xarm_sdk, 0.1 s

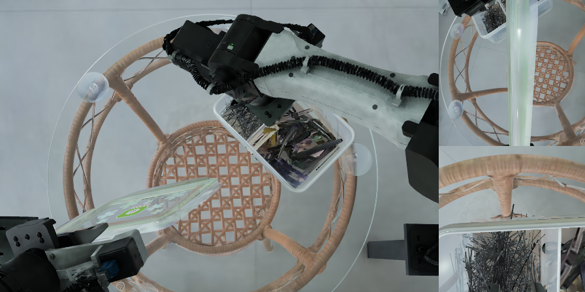R 237 -74 62, 17 -24 -96, -72 -69 5, 23. L 7 135 250, 47 -46 -76, -88 -34 -33, 11. Camera -8 -6 854, 20 1 -98, 2 -100 -1
right.set_servo_cartesian([236.7, -74.2, 61.8, 177.1, -16.8, -45.4])
right.set_gripper_position(211)
left.set_servo_cartesian([7.1, 135.4, 250.4, -156.2, -34.0, -82.7])
left.set_gripper_position(96)

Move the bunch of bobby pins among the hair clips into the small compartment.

right.set_servo_cartesian([226.9, -70.4, 101.5, 180.5, -14.2, -45.4])
right.set_gripper_position(204)
left.set_servo_cartesian([7.2, 135.5, 250.4, -156.2, -34.0, -82.7])
left.set_gripper_position(0)
